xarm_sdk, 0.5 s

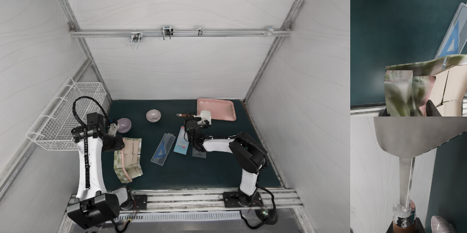R 444 -37 181, 99 5 -14, -14 0 -99, 18. L 212 332 228, 29 -15 -95, 1 -99 16, 34. Camera -136 63 877, 64 -2 -77, -2 -100 0
right.set_servo_cartesian([443.7, -36.9, 181.5, -98.1, 0.7, -87.0])
right.set_gripper_position(164)
left.set_servo_cartesian([212.1, 331.8, 228.4, 170.5, -16.6, 3.2])
left.set_gripper_position(314)

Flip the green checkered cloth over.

right.set_servo_cartesian([443.6, -37.1, 181.2, -98.1, 0.7, -87.0])
right.set_gripper_position(80)
left.set_servo_cartesian([205.5, 323.8, 258.0, 166.5, -22.7, 11.0])
left.set_gripper_position(255)
